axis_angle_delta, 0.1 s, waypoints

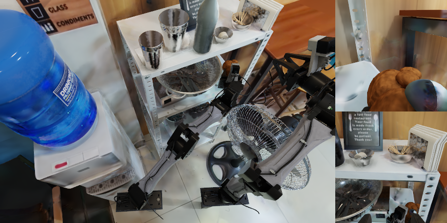R 315 -308 37, 91 41 -9, 41 -91 0, 42. L 551 -280 -277, 98 -20 0, -20 -98 1, 45. Camera -83 47 458, 50 0 -87, -5 -100 -2

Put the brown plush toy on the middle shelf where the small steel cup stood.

right position: 0.0 0.0 0.0; rotation: -0.38 0.17 0.91 0.5; gripper: 4.2
left position: 0.0 0.1 0.0; rotation: -0.01 0.14 0.99 0.7; gripper: 4.3
